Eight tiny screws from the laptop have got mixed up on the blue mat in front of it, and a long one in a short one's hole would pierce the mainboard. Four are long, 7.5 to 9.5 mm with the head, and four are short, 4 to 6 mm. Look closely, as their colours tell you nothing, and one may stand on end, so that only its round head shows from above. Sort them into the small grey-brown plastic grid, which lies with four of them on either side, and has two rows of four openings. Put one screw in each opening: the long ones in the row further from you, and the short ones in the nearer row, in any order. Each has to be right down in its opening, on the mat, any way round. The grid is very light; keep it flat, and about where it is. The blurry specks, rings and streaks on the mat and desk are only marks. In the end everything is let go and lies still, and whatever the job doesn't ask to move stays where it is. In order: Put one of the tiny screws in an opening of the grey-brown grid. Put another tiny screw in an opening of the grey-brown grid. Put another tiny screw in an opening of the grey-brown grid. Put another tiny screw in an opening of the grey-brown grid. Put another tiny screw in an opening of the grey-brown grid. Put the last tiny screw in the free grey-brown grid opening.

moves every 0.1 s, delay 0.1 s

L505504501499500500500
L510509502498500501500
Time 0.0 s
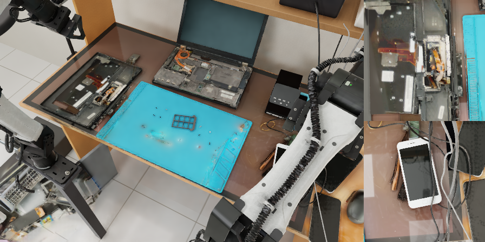C552 R574628338523589540585501448094 L421626429523588542587501450094

L522520504496499502491
L533529506494499503491
L544539507493497505485
L550544508492495506490
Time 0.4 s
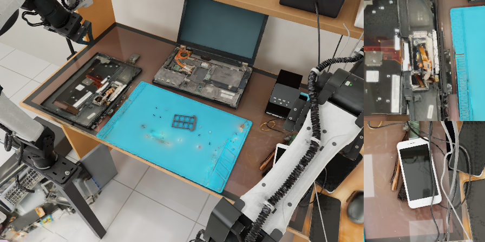C552 R574628338523589540585501448094 L429633428523591535584499446083

L558549505492493506483
L562551502492492506488
L564552495491491507482
L565552490491491507488
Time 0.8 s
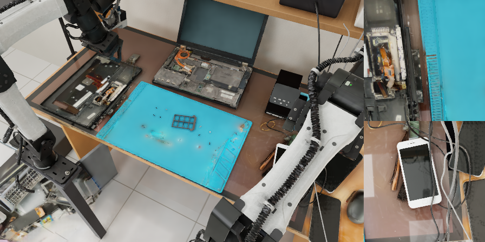C552 R574628338523589540585501448094 L449650426516596522584499445061

L561549485491491507482
L560542483492491506488
L554531483493491504484
L549527481493492504490
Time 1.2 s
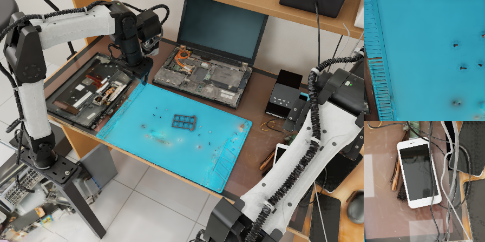C552 R574628338523589540585501448094 L469669418505599509585500448039

L537521481493493504488
L529518481492494504493
L518511485493495503494
L509505487493496503500
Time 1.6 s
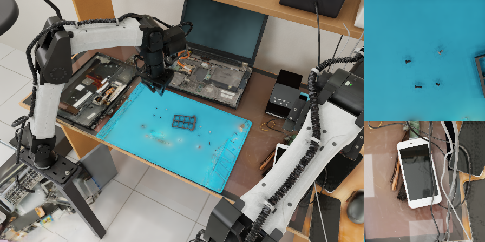C552 R574628338523589540585501448094 L483677414502600505587501451025

L501501490494497504500
L498499491495498504500
L496500492496499504500
L495501491496499504500
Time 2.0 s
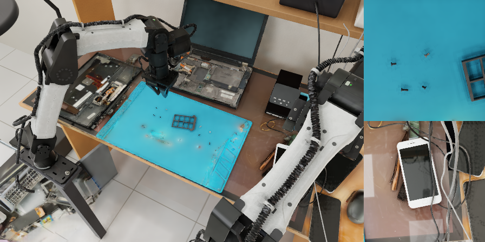C552 R574628338523589540585501448094 L485678413502600503588499453023

L496500492496499504500
L496501492496499504500
L496500493497500503500
L496500495498500502500
